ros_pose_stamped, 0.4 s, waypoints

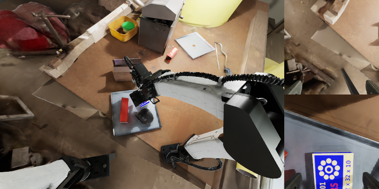R 285 -68 31, 22 9 -97, 36 -93 0, 85. L 275 394 304, 46 1 -89, 3 -100 1, 94. Camera 56 3 552, 42 -13 -90, -15 -99 7
right_pose: {position: {x: 0.2852, y: -0.0682, z: 0.0311}, orientation: {x: -0.976, y: -0.184, z: -0.118, w: 0.022}}
right_gripper: {position: 0.0846}
left_pose: {position: {x: 0.2753, y: 0.3941, z: 0.3043}, orientation: {x: 0.972, y: 0.014, z: 0.236, w: 0.000}}
left_gripper: {position: 0.0940}

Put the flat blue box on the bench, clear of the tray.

right_pose: {position: {x: 0.2868, y: -0.0686, z: 0.0224}, orientation: {x: -0.974, y: -0.189, z: -0.121, w: 0.021}}
right_gripper: {position: 0.0837}
